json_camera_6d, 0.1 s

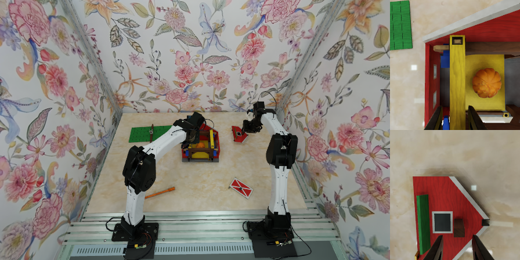R 327 5 1064, -20 35 91, 98 15 16, 32. L -30 54 913, -1 22 98, 100 1 1, 26. Camera 872, 1 -65 -76
{"right": {"position": [0.327, 0.005, 1.064], "rotation": [0.077, -0.924, 0.374, 0.976, 0.147, 0.161], "gripper": 0.032}, "left": {"position": [-0.030, 0.054, 0.913], "rotation": [0.007, -0.976, 0.216, 1.000, 0.010, 0.012], "gripper": 0.026}}

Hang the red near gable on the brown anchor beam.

{"right": {"position": [0.325, 0.014, 1.076], "rotation": [0.079, -0.923, 0.376, 0.975, 0.151, 0.166], "gripper": 0.033}, "left": {"position": [-0.033, 0.042, 0.882], "rotation": [-0.001, -0.975, 0.222, 1.000, 0.002, 0.017], "gripper": 0.026}}
